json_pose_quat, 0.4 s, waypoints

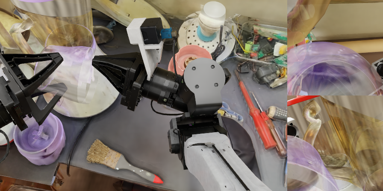R 379 113 261, 22 97 9, 93 -18 -32, 5. L 329 169 285, 73 -67 -13, 0 -19 98, 94. Camera 123 -1 666, 45 6 -89, 14 -99 0
{"right": {"position": [0.379, 0.113, 0.261], "rotation": [0.548, -0.591, -0.329, -0.492], "gripper": 0.005}, "left": {"position": [0.329, 0.169, 0.285], "rotation": [0.582, 0.709, 0.253, 0.309], "gripper": 0.094}}

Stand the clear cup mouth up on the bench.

{"right": {"position": [0.370, 0.112, 0.275], "rotation": [0.515, -0.531, -0.397, -0.543], "gripper": 0.000}, "left": {"position": [0.316, 0.185, 0.282], "rotation": [0.585, 0.699, 0.297, 0.284], "gripper": 0.095}}
